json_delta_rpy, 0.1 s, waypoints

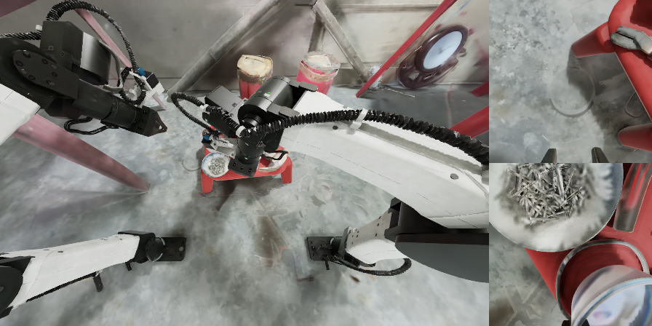R 231 12 199, 19 15 -97, 93 -33 13, 6. L 324 258 257, 42 -18 -89, -38 -93 0, 23. Camera 41 5 564, 47 0 -88, 0 -100 -1

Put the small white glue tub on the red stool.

{"right": {"position": {"x": -0.5, "y": 2.7, "z": -8.3}, "rotation": {"roll": 2.1, "pitch": -1.7, "yaw": -0.4}, "grip": 0.00}, "left": {"position": {"x": -0.5, "y": -0.3, "z": -0.3}, "rotation": {"roll": -0.1, "pitch": 0.0, "yaw": -0.1}, "grip": 0.25}}
